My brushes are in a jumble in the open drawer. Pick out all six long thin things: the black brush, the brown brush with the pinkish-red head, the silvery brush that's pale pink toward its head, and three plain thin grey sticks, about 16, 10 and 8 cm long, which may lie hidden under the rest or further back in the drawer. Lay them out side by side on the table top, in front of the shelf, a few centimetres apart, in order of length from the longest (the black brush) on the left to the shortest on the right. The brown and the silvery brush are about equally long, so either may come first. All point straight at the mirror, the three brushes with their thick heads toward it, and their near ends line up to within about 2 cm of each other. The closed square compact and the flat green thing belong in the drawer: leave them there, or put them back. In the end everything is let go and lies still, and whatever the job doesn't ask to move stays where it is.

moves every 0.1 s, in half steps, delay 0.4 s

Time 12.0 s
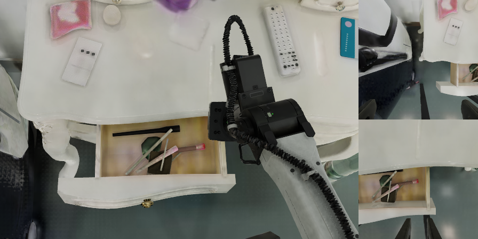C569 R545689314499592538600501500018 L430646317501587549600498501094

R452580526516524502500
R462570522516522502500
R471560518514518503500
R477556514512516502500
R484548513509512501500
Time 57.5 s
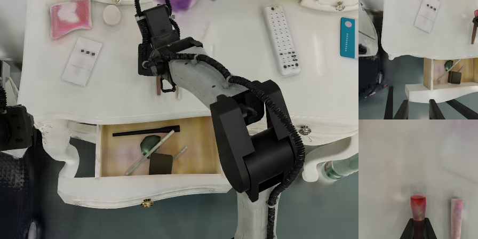C569 R514717361494587549600504505011 L451680312525582551595470502023

R522560463467510488500
R527578454464508487500
R527582450466508486500
R524574458471508488500
R520564464475506491500
R519562466477506490500
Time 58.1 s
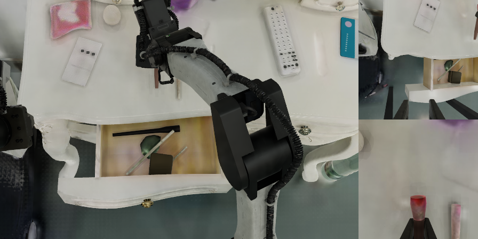C569 R513714363494587548600504504011 L451680312525582551595470502023

R519562466477506490500
R519560466479506491500
R519556466479506491500
R519554466479506491514
R519554466479506491514
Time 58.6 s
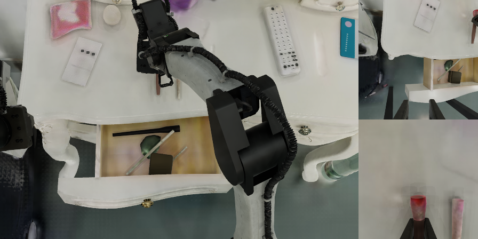C569 R514718361497590543600502503011 L451680312525582551595470502023

R519552466479506491509
R519550468479506491500
R517512472484504493500 L513516510499506507500
R514474475487504495500 L526534515496514512500
R531452459485502495500 L554556517496528521500
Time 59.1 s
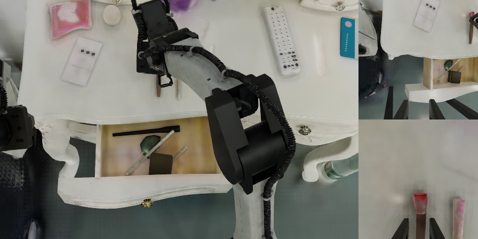C569 R514719361497590543600502503024 L451680312525582551595470501023

R546432442483500496500 L572570518498536527500
R577420423490500502500 L590586515500546532500
R601424409494498507500 L597594516504550535500
R624452385491498510500 L602598521509552537500
R625472378489496511500 L605598524513552538500
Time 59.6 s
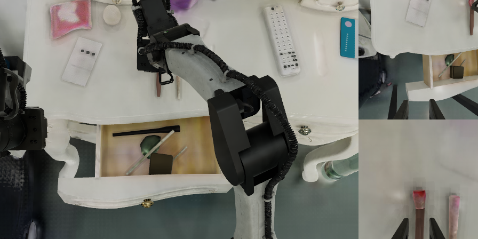C569 R515714360497591542600502503024 L458684312526585545597476490023

R621488368486492514500 L611586534521552537500
R615494363483490516500 L614574542526552532500
R608496363483488518500 L609566544528548527500
R602496363484486519500 L606556548531544522500
R592488372488482522500 L598552549532540519500
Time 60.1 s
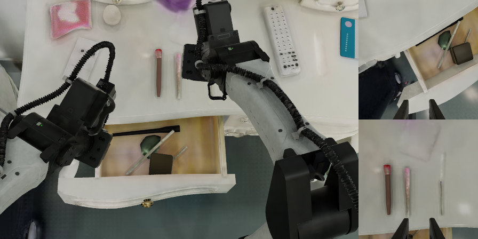C569 R538695346493587548600509499024 L483703312521592532588497452023

R584480377488480524500 L589552544529536518500
R563484386489478526500 L575550541526532515500
R542490392487476527500 L566548540525528514500
R521494414486476529500 L556544542522524511500
R508496430487476531500 L549542541521520509500
